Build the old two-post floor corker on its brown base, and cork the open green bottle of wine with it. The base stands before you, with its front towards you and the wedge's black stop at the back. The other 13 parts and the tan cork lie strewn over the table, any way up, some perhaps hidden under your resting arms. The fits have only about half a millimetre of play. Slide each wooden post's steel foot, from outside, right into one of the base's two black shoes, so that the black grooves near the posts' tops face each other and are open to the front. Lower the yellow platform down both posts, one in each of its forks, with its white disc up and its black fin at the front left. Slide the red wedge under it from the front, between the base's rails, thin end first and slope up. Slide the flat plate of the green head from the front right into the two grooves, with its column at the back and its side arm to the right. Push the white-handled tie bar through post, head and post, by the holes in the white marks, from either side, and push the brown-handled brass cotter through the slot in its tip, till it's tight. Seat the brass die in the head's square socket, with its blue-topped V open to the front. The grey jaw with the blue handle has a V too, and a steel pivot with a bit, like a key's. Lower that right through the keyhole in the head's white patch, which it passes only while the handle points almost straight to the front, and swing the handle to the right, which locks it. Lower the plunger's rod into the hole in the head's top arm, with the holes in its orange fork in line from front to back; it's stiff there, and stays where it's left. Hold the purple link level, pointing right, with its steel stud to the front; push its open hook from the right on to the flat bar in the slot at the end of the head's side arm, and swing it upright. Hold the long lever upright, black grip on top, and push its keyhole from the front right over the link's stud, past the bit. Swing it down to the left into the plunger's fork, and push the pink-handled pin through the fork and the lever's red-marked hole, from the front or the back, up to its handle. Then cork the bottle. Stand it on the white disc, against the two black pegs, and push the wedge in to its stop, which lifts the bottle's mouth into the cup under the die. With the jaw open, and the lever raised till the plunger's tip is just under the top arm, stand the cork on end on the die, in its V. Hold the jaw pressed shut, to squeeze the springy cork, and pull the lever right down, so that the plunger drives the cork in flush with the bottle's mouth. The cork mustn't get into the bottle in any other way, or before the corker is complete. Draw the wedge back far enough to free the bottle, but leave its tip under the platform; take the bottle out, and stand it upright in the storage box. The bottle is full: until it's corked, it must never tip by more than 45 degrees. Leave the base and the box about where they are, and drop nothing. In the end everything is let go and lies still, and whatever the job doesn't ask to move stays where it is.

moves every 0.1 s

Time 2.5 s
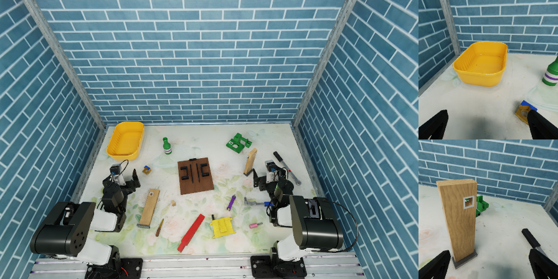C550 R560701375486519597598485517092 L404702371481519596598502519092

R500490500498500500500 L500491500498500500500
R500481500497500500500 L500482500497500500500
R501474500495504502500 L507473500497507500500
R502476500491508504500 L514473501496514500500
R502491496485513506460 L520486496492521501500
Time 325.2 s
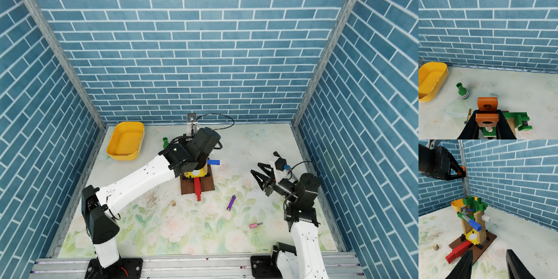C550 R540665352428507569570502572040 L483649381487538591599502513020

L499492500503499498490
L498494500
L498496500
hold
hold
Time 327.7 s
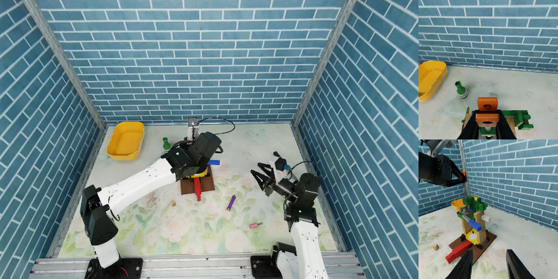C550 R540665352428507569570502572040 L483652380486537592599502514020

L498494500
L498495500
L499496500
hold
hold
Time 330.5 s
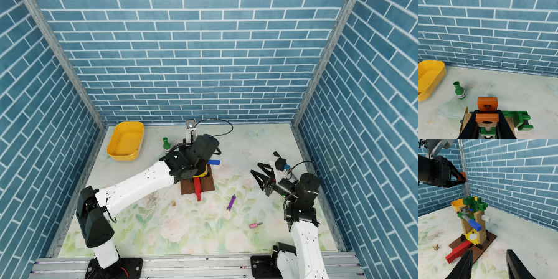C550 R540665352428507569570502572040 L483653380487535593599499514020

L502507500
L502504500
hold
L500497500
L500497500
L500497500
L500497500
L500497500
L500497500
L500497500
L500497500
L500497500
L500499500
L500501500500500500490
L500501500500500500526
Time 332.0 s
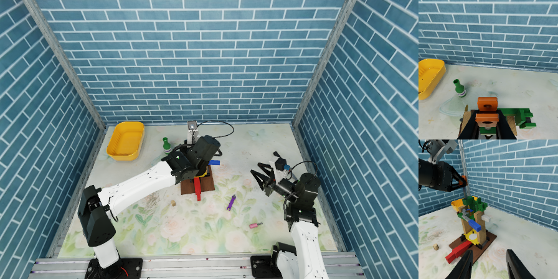C550 R540665352428507569570502572040 L483656380487537592599501514021

L500501500500500500526
L500501500500500500522
hold
L498498501
L498498501
L498498501
L499498500
L499497501
L499497501
L499497501
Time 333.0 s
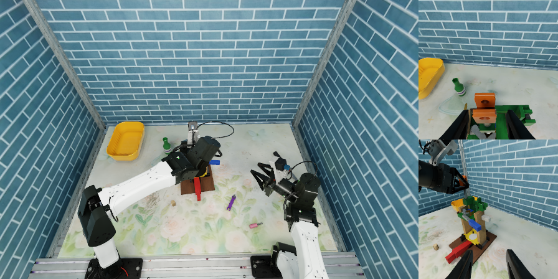C550 R540665352428507569570502572040 L484657380488538592599501513044

L499497501
L500497501
L500498500
hold
hold
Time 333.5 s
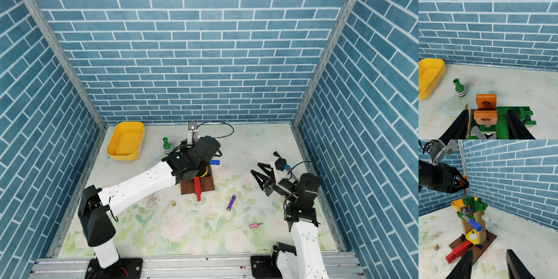C550 R540665352428507569570502572040 L483656380487537592599501513044

hold
hold
R498506504493504501500 L501498496
R497513508487508502500 L501496493
R497519509481512502500 L501495490
R498522508478515501500 L501494487
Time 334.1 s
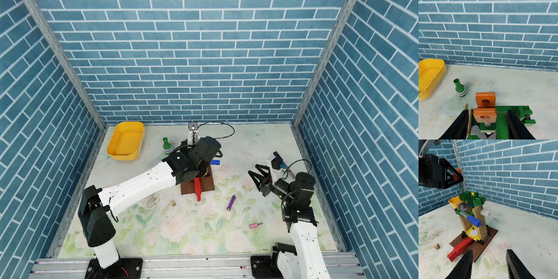C550 R538670353432514572573510567040 L484656379487537592599502513044

R501522507476517500500 L500491482
R503523505476518499500 L499488479
R504523504476518499500 L498477473500500498500
R505522502477518498500 L497465468500502497500
R505516502481515498500 L495461470501502496500
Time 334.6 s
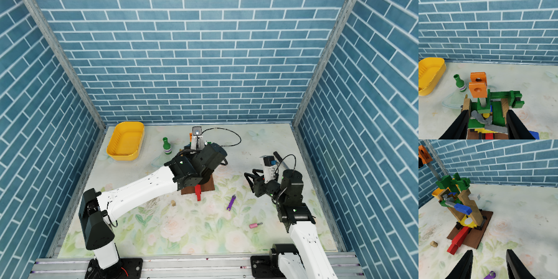C550 R537678354445536576584524549040 L487653371489538592599504510044

R504515500481515498500 L481466476501508494500
R502516500479516498500 L469476482500515494500
R499517497477516498500 L465487486501522495500
R500518497476517497500 L471489493503526493500
R502519496476518496500 L477494496505529493500
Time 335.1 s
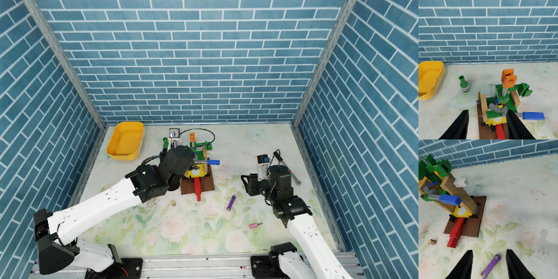C550 R534684353457556571590531530040 L472648364506537593600498494044

R502519494477518496500 L480499496506531494500
R503513495484515497500 L491498496506525495500
R503512494484515496500 L492496495507525494500
R501512494483516496500 L490496494508525494500
R500508496486513496500 L490500494507521495500
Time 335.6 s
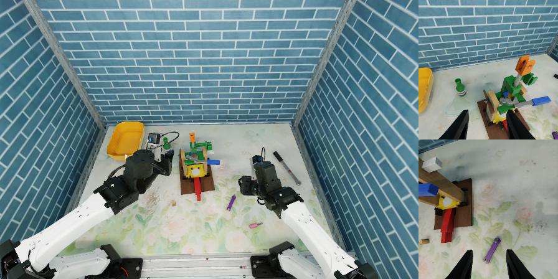C550 R532690351471574561595530509040 L459653363527534590596495473044

R499510494485514496500 L487497492508521495500
R499512492483515495500 L489496490510524494500
R495514490480516494500 L483501487511525494500
R495515489479517494500 L481501485512525494500
R496515488479518494500 L487498482513526495500
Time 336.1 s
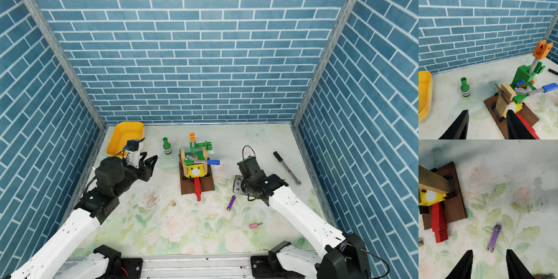C550 R529695348483587546596525488040 L444659362542526587591493459044

R496515487479519493500 L490497481514527495500
R495516488479518493500 L489498481514525496500
R494517488480517492500 L487499480514524497500
R495524489481517492500 L486499479513523497500
R495528490482515491500 L487499478513522498500
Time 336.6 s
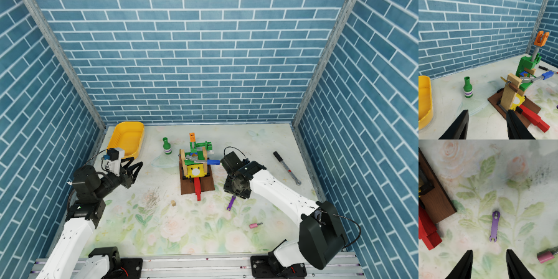C550 R524703346496597524593512466040 L430664359555516582584493446044

R498524491486512493500 L496496479511520499500
R501521493491508494500 L503495480510518500500
R502517495495506496500 L505495482508516500500
R502517497496503497500 L502497484506513500500
R503519496496502496500 L500499486505511499500
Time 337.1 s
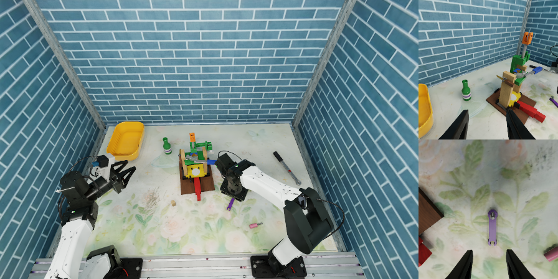C550 R523711346502599516590505457040 L426664355563509577577497437044

R503518495496501496500 L502500487504510499500
R503516495496501496500 L503500488504509499500
R503515496496501496500 L503499489503508500500
R503515495496501496500 L502499490503508500500
R504515495496501496500 L501500491503507500500
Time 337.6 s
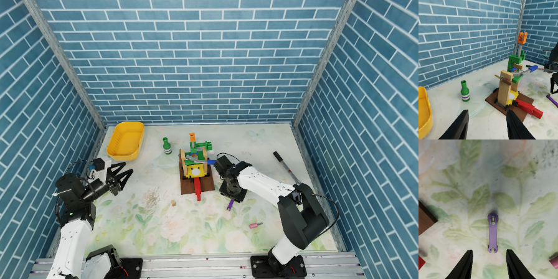C550 R523715346503599514590504456040 L424665353566507575575498434044

R505513494496501496500 L502501491502507500500
R504510494497501497500 L504500492502506500500
R505507494497501497500 L505499493502506500500
R505506494497501497500 L505500494501505499500
R505505494497500497500 L504500494501505499500
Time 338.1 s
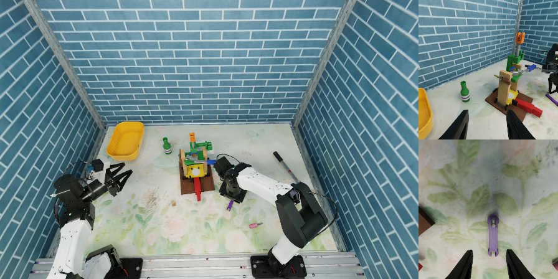C550 R523717346503599514590504456040 L424665353568506574574499432044

R505505494497500497500 L504500494500505499500
R504505494497500497500 L504500495500504499500
R503504496497500497500 L503500497
R503502497 L502500498
R502500497
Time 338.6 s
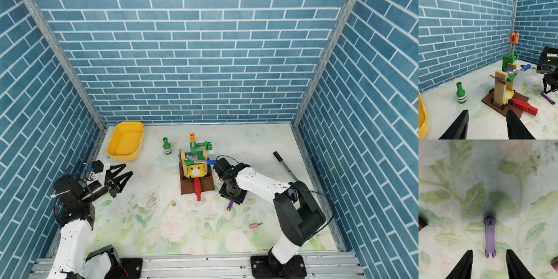C550 R523719345505599511589501455040 L425665351570505571571499429044

R501498499
R500498500
R500498501
R499498502
R499498502
R499498502
R498498502
R498498502
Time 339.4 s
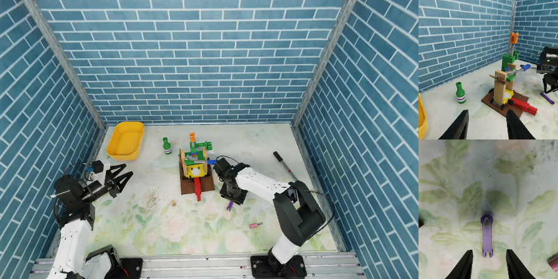C550 R524718345506599511590499455040 L425665351571505571571499429044

R499498502
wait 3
R499507503501500501500
R499513506502500501500
R498517507
R501521504
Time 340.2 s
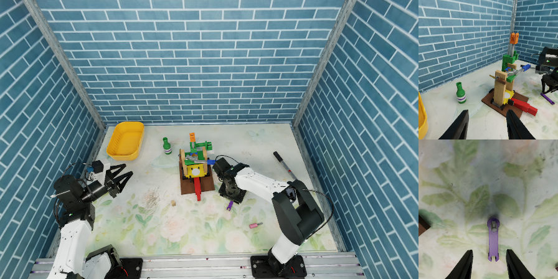C550 R523720347505599513590502455040 L425665351570505571571499430044

R503520501
R503518500
R503516500
R503514500
R504514499
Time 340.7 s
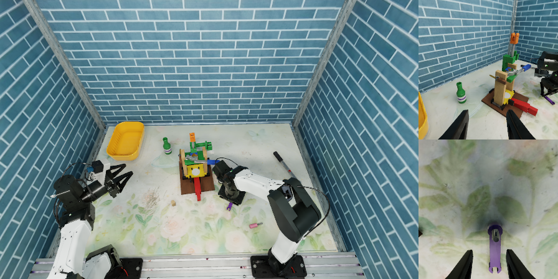C550 R522724347504599514590502455040 L425665351570505571571499430044

R505514498498500499500
R506514498
R506512498
R505510497
R504508497
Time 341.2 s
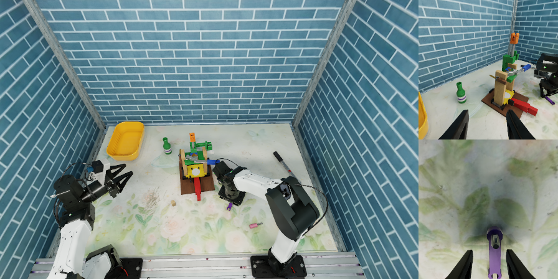C550 R523726347505599513589502455040 L425665351570505571571499430044

R504508497
R504507497
R504508497
R504506497
R502504498
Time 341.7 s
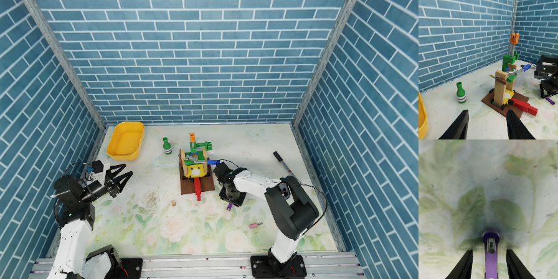C550 R524728346506599512589500455040 L425665351570505571571499430044

hold
hold
hold
R500500499500500500460
R500500499500500500460
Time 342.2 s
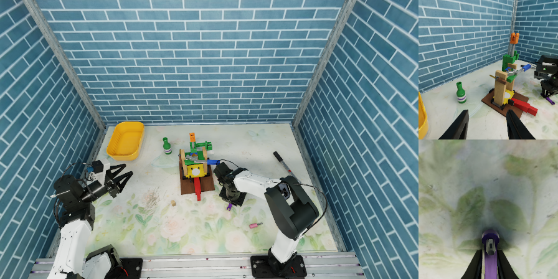C550 R524728346506599512590500456016 L425665351570505571571499430044

R500500500500500500482
R500500500500500500488
R500500500500500500488
R500500500500500500488
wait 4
R500492499
R501485498499500499490
R501472499
R500459501500501500490
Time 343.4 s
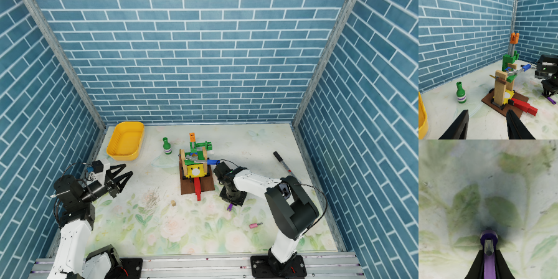C550 R524726346507599510590498456013 L425665351570505571571499430044

R496450512508504505490
R496448519515507510490
R498455523518509512490
R498460527520511514490
R498467529522512515490
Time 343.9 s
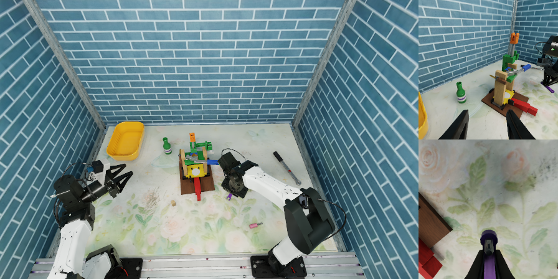C550 R524710352497597526585516450013 L425665351570505571571499430044

R498471530523512515490
R499472530524513516490
R498469533525513517490
R499467535526514517490
R499464536527514517490
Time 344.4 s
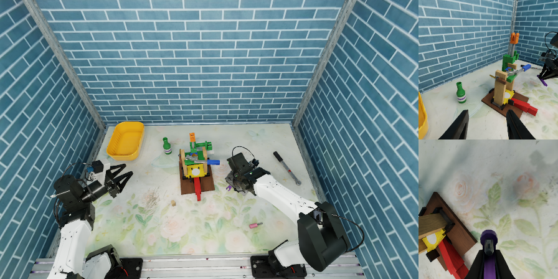C550 R525705360488587548573541445014 L425665351570505571571499430044

R499463537528514518490
R500461536528514518490
R500458536529514518490
R500456536529513519490
R501454534529513519490
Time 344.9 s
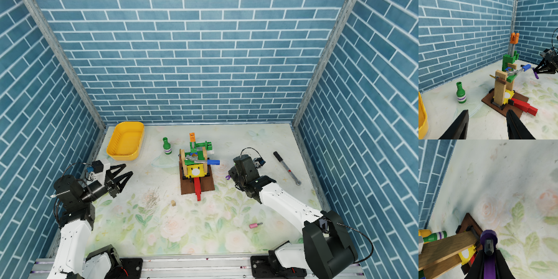C550 R526698369483570570556565449014 L425665351570505571571499430044

R503453533529513519490
R503451532529513519490
R503449530530512520490
R505447529530512520490
R507446528531513521490
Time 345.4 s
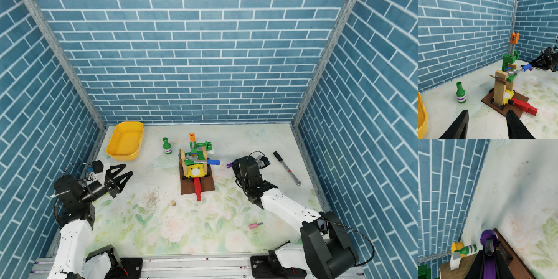C550 R528690378484547587536585461014 L425665351570505571571499430044

R509445527531513521490
R510448525531513521490
R511451522529513520490
R510452520529513520490
R501454517527512518490
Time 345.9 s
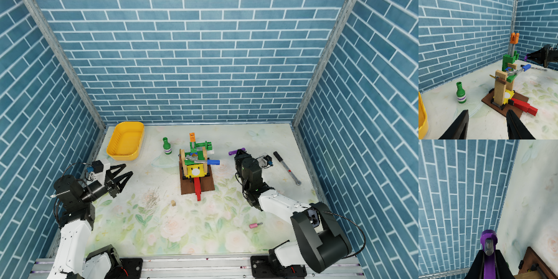C550 R531682386492521597516597481013 L425665351570505571571499430044

R493459515525511517490
R484466509520508514490
R479468504517505512490
R481466503515504511490
R484466502513503509490
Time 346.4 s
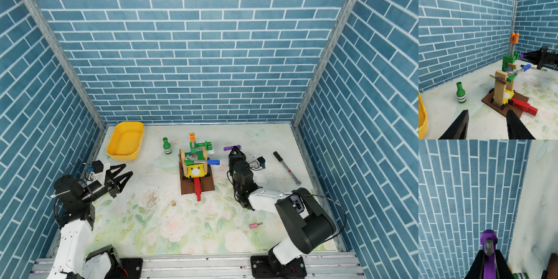C550 R525679388497508600507599492013 L425665351570505571571499430044

R487471502511502508490
R488475501509501506490
R488478501508501506490
R488478501507500505490
R487479501507500505490
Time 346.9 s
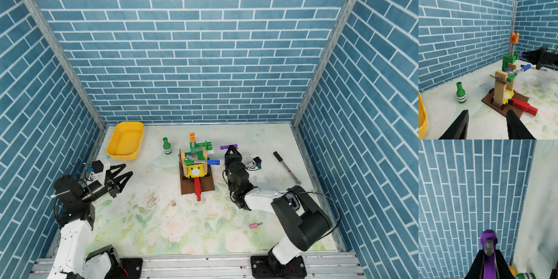C550 R522678388498505600505600495014 L425665351570505571571499430044

R487479501507500505490
R490481501506500505490
R493481501506500505490
R495480501506500505490
R495480502506500505490
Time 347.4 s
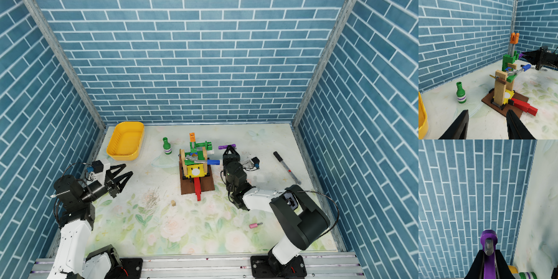C550 R520677387499505600505600495014 L425665351570505571571499430044

R495480502506499505490
R495480502506499505490
R495483501506499504490
R497488500504499503490
R498493499
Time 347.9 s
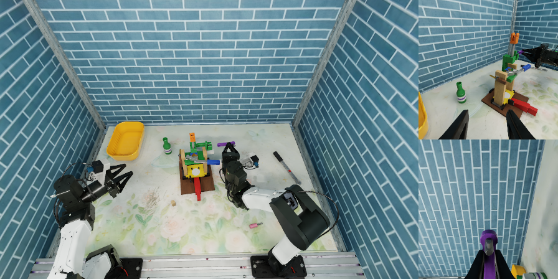C550 R519673388498500600501600500014 L425665351570505571571499430044

R500497500
hold
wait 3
R498499499
R495499499
R493499498
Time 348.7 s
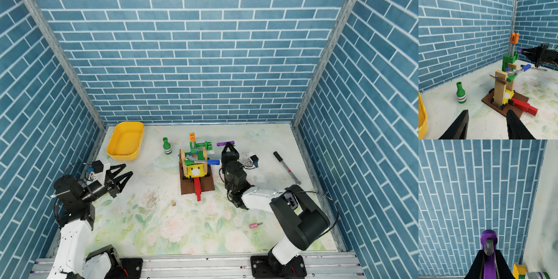C550 R518672388498499600500600501014 L425665351570505571571499430044

R492500498
R492502498
R493503499
R493505500
R494507500498502498490
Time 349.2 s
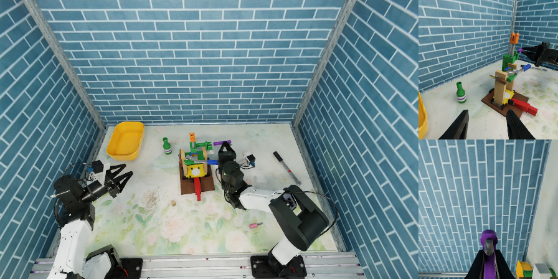C550 R514670387497497600499600503014 L425665351570505571571499430044

R496509501498502498490
R498509501498502498490
R500509501498502498490
R501508501498501498490
R500508501
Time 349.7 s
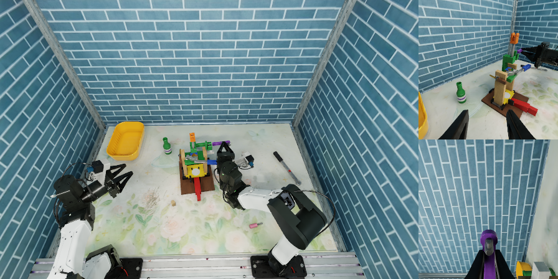C550 R513670387498497600499600503014 L425665351570505571571499430044

R500508501
R500507501
R500505500
R501503500
R501502500
R500502500
R500502500
R500502500
R500502500
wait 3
R501503500
R501503500
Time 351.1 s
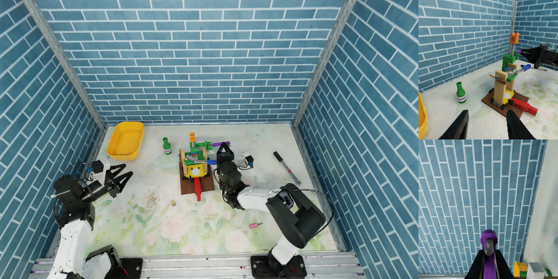C550 R513672387498499600501600501014 L425665351570505571571499430044

R501503500
R501502500
R502501500
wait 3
R500500499
R498500498
R497500498
R497500499
R496499499
R495499498
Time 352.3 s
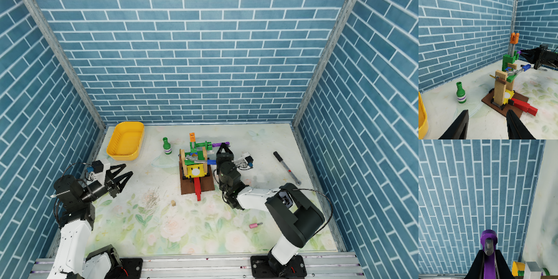C550 R513673387498499600501600501014 L425665351570505571571499430044

R494498498
R494498499
R494498499
R494497500
R494496500
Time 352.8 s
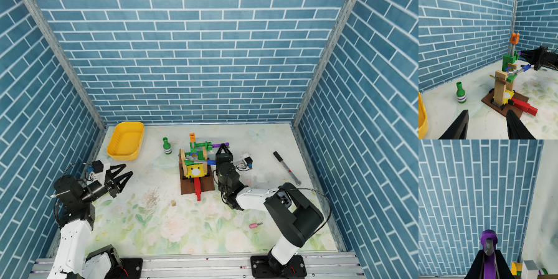C550 R513674387499500600502600500014 L425665351570505571571499430044

R494495500
R494495500
R494495500
R494495500
R495495500
R498496501
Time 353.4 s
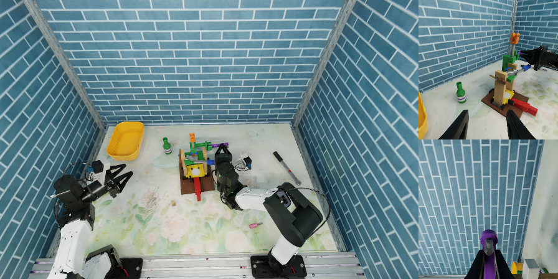C550 R512673386499500600501600500014 L425665351570505571571499430044

R498496501
R498497500
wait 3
R499500499
R497500499
R494500499
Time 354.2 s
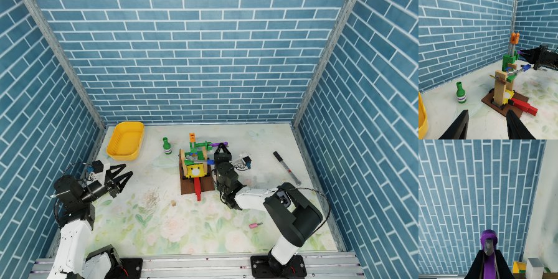C550 R511672386499499600501600501014 L425665351570505571571499430044

R492500498
R494500499
hold
hold
hold
R501497500501502493490
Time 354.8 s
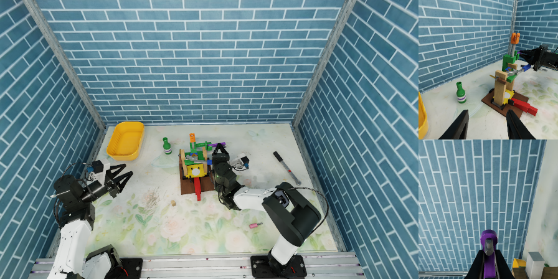C550 R509672386497499600501600501013 L425665351570505571571499430044

R500495500502501485490
R500493500503501480490
R499492500503501479490
R499492500503501479490
R499492500503501479490
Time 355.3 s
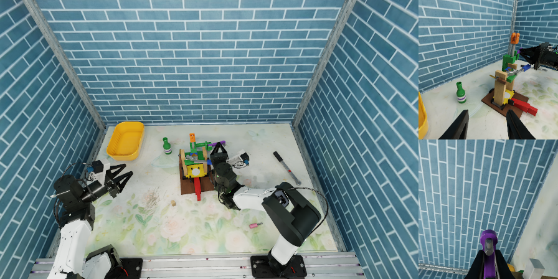C550 R508671386498496600523597504014 L425665351570505571571499430044

R499493499503500479490
R499493499503500479490
R498493499503500478490
R497492499503500478490
R497493500503500480490
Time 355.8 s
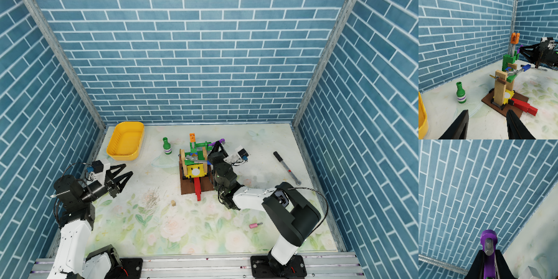C550 R507669386497493600546589507014 L425665351570505571571499430044

R497494500502500483490
R498495500502499488490
R499497500501499493490
R499497500501499496490
R500498500
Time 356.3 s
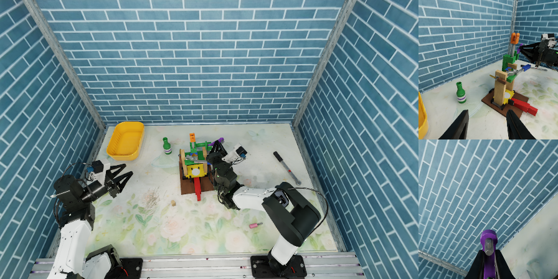C550 R507668386496492600556583509014 L425665351570505571571499430044

hold
hold
R499497499501499491490
R497495499502499484490
R496494499503500480490
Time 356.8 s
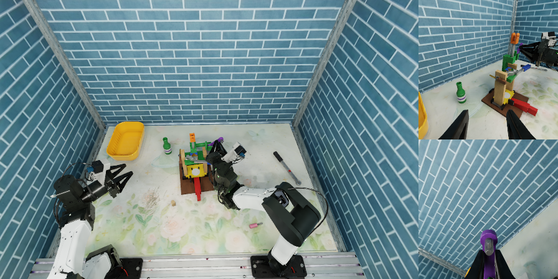C550 R506667386494491599563577510014 L425665351570505571571499430044

R495494499503500478490
R495495499502500478490
R495495499502500478490
R495496498502500478490
R495496498502500478490
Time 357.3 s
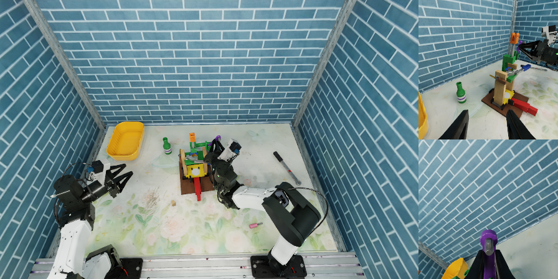C550 R504665386491489599580558513014 L425665351570505571571499430044

R494497498502500478490
R494497498502500478490
R494497498502500478490
R494498498502500478490
R494498498502500478490
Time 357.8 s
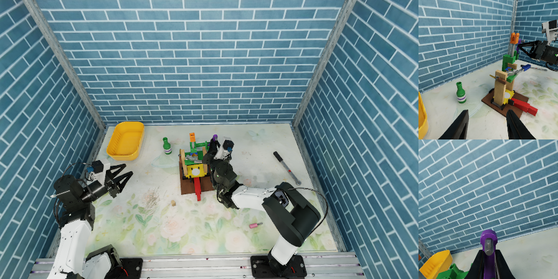C550 R502664385488488599592535516014 L425665351570505571571499430044

R494499498502500478490
R494499498502501478490
R494500498502501478490
R494500498502501478490
R494501498502501479490
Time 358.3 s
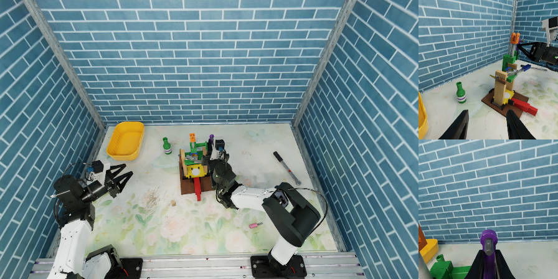C550 R500664385484488598598510517014 L425665351570505571571499430045

R494501499502501479490
R494501499502501479490
R494501499502500481490
R494502499501500483490
R496502500500501488490
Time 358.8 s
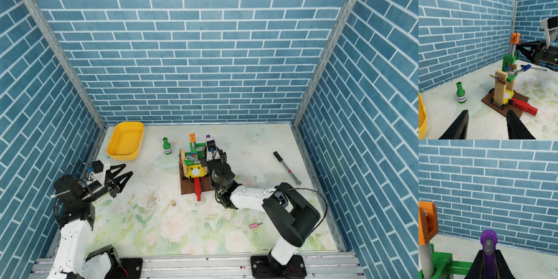C550 R497664384481489597597487518014 L425665351570505571571499430045

R498502500500501493490
R499502500499501496490
hold
hold
hold
